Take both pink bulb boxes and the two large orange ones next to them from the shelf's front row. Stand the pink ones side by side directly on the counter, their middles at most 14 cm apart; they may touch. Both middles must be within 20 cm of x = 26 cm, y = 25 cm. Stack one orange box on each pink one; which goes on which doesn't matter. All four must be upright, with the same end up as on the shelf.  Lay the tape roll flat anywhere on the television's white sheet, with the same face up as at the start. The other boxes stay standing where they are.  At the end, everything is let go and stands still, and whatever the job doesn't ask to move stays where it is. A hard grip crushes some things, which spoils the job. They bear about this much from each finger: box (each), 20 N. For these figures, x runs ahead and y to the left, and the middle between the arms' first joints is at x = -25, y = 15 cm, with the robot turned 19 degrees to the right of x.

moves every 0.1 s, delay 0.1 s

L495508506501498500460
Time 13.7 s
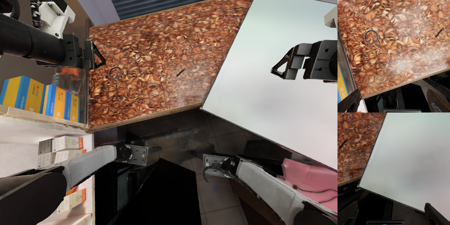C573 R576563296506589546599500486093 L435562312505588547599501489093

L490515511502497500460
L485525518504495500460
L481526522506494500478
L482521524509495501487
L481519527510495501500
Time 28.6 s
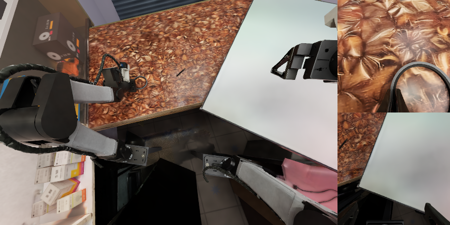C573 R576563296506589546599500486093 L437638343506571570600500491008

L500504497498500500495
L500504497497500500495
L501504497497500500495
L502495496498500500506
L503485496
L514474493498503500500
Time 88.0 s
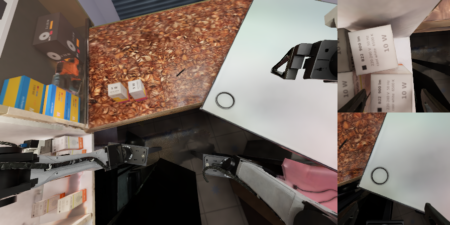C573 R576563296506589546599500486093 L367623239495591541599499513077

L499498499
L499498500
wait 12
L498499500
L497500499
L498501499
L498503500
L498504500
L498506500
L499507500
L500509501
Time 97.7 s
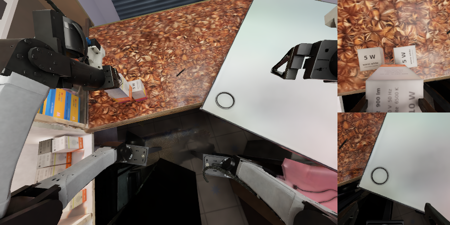C573 R576563296506589546599500486093 L443586310501591540600495508055

L507491528503489505500
L506491525503490505500
L502492520504492505500
L499493517505492504500
L498495515505493504500
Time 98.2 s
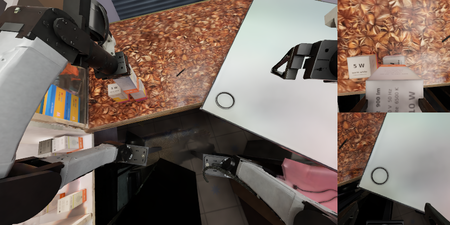C573 R576563296506589546599500486093 L450586318498593537599497514055

L499495516505494505500
L499495516505495505500
L498494516505495505500
L496496514506496504500
L495498513506496504500
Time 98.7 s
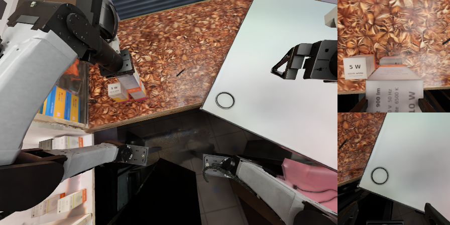C573 R576563296506589546599500486093 L452587320496594535599498517055

L495498512506496504500
L495498512506497504500
L494498512506497504500
L493497512506497504500
L493497512506497504500
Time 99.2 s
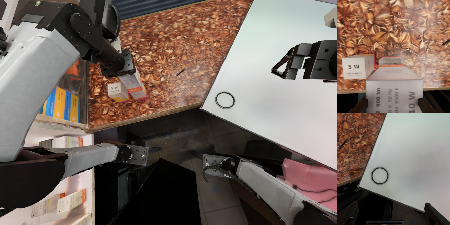C573 R576563296506589546599500486093 L453587321495594534598499518055

L493497512506498504500
L494497510506498504500
L496498507504499503500
L497500503
hold
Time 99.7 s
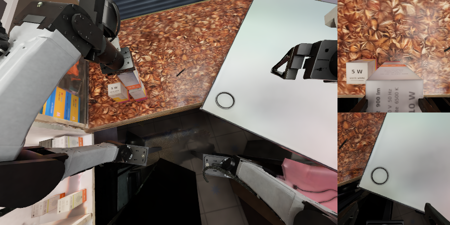C573 R576563296506589546599500486093 L451587324491592539598501520055

hold
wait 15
L500502499
L500506499
L500508500
L501507502
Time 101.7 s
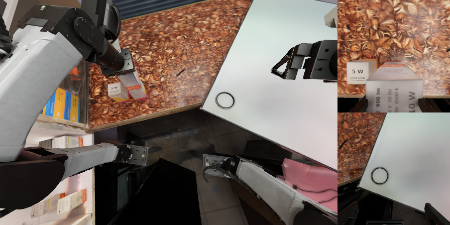C573 R576563296506589546599500486093 L451588323490592538598502521055

L502503504
L502501505
L502499505503500499529
L501499505502500499529
L501500504502500499516
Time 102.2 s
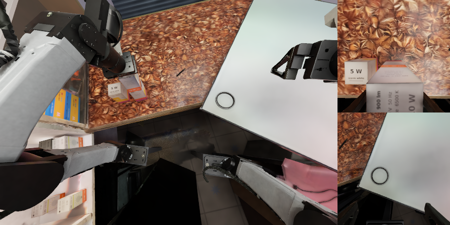C573 R576563296506589546599500486093 L451590323490592538598502520075

L501500503
L500500503
L500500502
L500491500500497499500
L500482498499495499500
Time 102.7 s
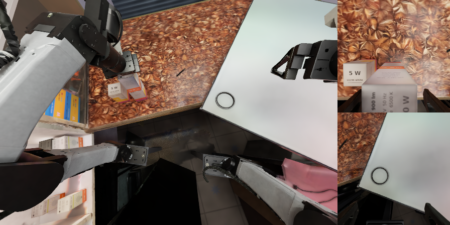C573 R576563296506589546599500486093 L451590323491591539598501520083

L499475495498489497500
L499474492497484496500
L495485486494478495500
L492493480491474495500
L485498477491472495500
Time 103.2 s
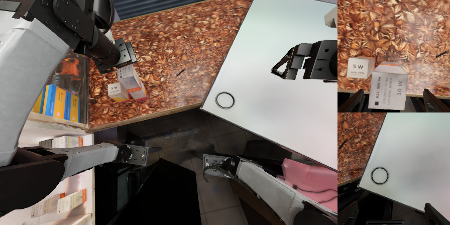C573 R576563296506589546599500486093 L452580322491591540594494533083

L481499476492470495500
L475502474493470495500
L470502472495469495500
L466504470496469495495
L466509467496469494495
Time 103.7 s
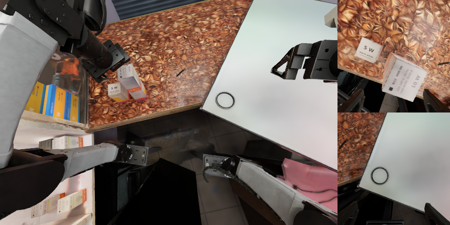C573 R576563296506589546599500486093 L446579315488594532578489562082

L467514467496470494495
L470517468496471493500
L472518469497472493500
L473519471499472493500
L474520473500472493500
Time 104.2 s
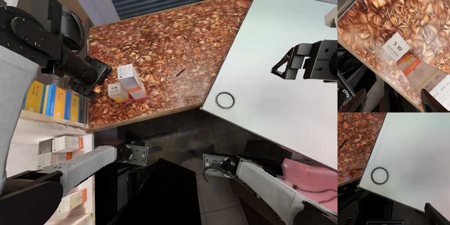C573 R576563296506589546599500486093 L434583305485596525552486584077

L475521475501472493500
L476522477502472493500
L477523477502472493500
L477524478503473494500
L477524478503473494500
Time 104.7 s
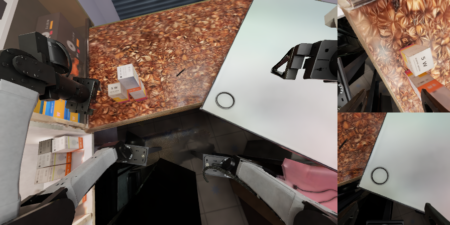C573 R576563296506589546599500486093 L422593293484596521515481597077

L477524479504473495500
L477524479504473495500
L477523480505474496500
L477522480505474496500
L477520480506474496500
